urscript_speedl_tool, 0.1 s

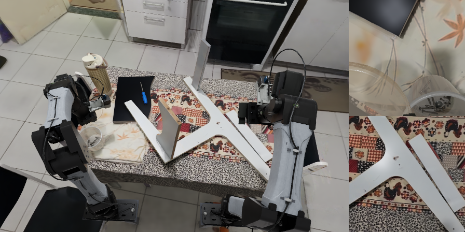R 282 582 358, 1 88 48, 100 0 -2, 92. L -330 770 440, 17 98 13, 51 3 -86, 2. Camera 891, 2 86 51, 100 -2 0

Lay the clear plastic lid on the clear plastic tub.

speedl(in_tool([0.000, 0.000, 0.000, 0.00, 0.00, 0.00]), a=5) # right
rq_move(0) # right
speedl(in_tool([-0.064, 0.127, -0.027, 0.05, 0.00, -0.35]), a=5) # left
rq_move(255) # left
